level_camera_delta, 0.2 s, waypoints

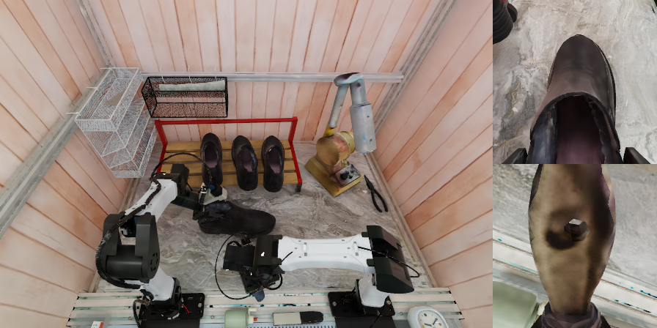R 37 780 168, -7 100 -5, 93 8 37, 33. L -83 728 393, 82 57 1, 3 -2 -100, 68. Camera 871, 1 77 64, 100 -1 0

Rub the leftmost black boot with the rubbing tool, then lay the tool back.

R484510513487550505467 L501483502503500498459
